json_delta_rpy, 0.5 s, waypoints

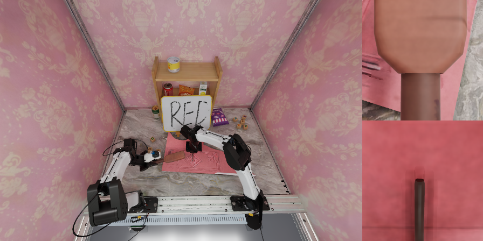R 308 -13 27, -1 -1 -100, -8 -100 1, 4. L 209 225 105, 15 -67 -72, -98 -18 -3, 24. Camera -92 69 894, 62 0 -79, -1 -100 -1

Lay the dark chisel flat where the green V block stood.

{"right": {"position": {"x": -13.8, "y": -51.5, "z": 29.1}, "rotation": {"roll": 1.1, "pitch": -1.5, "yaw": 1.9}, "grip": 0.00}, "left": {"rotation": {"roll": 0.0, "pitch": -0.1, "yaw": -0.1}, "grip": 0.00}}
